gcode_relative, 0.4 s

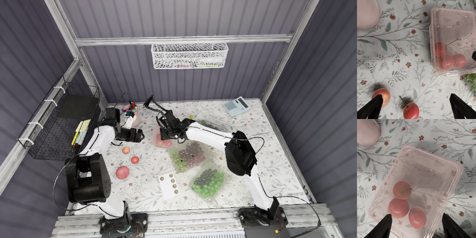R 409 103 106, 52 27 -81, 24 -96 -16, 70. L 378 281 134, 41 -32 -85, -28 -94 21, 92. Camera -127 64 870, 64 -2 -77, -4 -100 -1

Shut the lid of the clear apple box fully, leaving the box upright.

T1 G91 G1 X2.2 Y6.5 Z-6.5 A-0.2 B-0.1 C0.2 S59.6
T2 G91 G1 X0.0 Y0.0 Z0.0 A0.0 B0.0 C0.0 S92.6
